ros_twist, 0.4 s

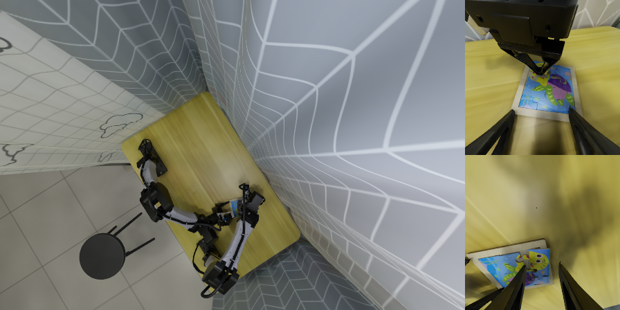R 310 -180 25, 5 -3 -100, 87 -49 6, 44. L 215 -158 17, 83 -17 -54, -20 -98 0, 77. Camera 368 55 1078, 2 3 -100, 84 -54 0

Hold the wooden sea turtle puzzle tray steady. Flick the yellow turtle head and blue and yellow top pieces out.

right_twist: {linear: {x: -0.008, y: -0.005, z: -0.012}, angular: {x: 0.01, y: 0.03, z: 0.00}}
right_gripper: {position: 0.044}
left_twist: {linear: {x: 0.000, y: 0.000, z: 0.000}, angular: {x: 0.00, y: 0.00, z: 0.00}}
left_gripper: {position: 0.077}
